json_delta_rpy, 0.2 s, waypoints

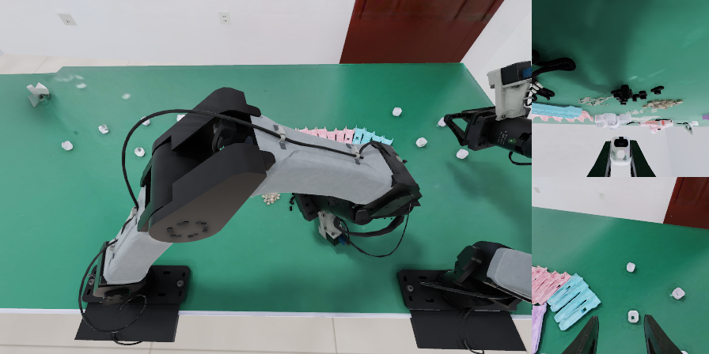R 324 -358 147, 85 26 -45, 29 -96 -1, 42. L 197 -23 55, 57 37 -73, -54 84 1, 18. Camera -68 43 522, 53 3 -85, 2 -100 -2

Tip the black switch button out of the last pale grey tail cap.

{"right": {"position": {"x": -0.1, "y": 0.1, "z": -0.1}, "rotation": {"roll": 0.0, "pitch": 0.1, "yaw": 0.0}, "grip": 0.47}, "left": {"position": {"x": 4.0, "y": 4.5, "z": 5.3}, "rotation": {"roll": 3.7, "pitch": -5.3, "yaw": -1.7}, "grip": 0.16}}
